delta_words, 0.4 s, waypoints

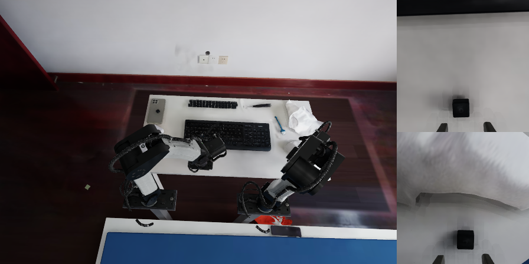R 446 917 368, 17 97 18, 72 1 -70, 31. L 18 915 365, 3 97 24, 100 -1 -8, 30. Camera 952, 1 87 50, 100 -1 0

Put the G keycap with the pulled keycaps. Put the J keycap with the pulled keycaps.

R right 6 down 20 away 2 cw 2 close 1 L left 1 down 20 away 5 ccw 1 tipleft 1 close 1
